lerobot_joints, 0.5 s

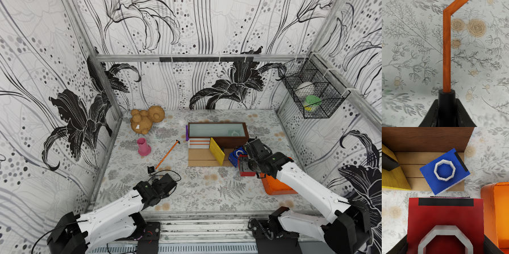R joints 28 66 50 -49 13 27, 251 -213 145, 48 0 -88, -2 -100 -1, 68. L joints -50 53 27 -49 -22 -62, 162 224 65, 46 8 -88, 27 -96 5, 17. Camera -146 69 908, 64 -1 -77, -2 -100 0
{"right_j1.pos": 28.5, "right_j2.pos": 65.7, "right_j3.pos": 50.1, "right_j4.pos": -49.0, "right_j5.pos": 12.8, "right_j6.pos": 26.7, "right_grip.pos": 76, "left_j1.pos": -49.6, "left_j2.pos": 52.9, "left_j3.pos": 27.0, "left_j4.pos": -48.9, "left_j5.pos": -22.4, "left_j6.pos": -62.4, "left_grip.pos": 19}

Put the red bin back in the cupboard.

{"right_j1.pos": 46.8, "right_j2.pos": 73.1, "right_j3.pos": 53.1, "right_j4.pos": -49.2, "right_j5.pos": 22.6, "right_j6.pos": 47.9, "right_grip.pos": 65, "left_j1.pos": -49.6, "left_j2.pos": 52.9, "left_j3.pos": 27.0, "left_j4.pos": -48.9, "left_j5.pos": -22.4, "left_j6.pos": -62.4, "left_grip.pos": 0}
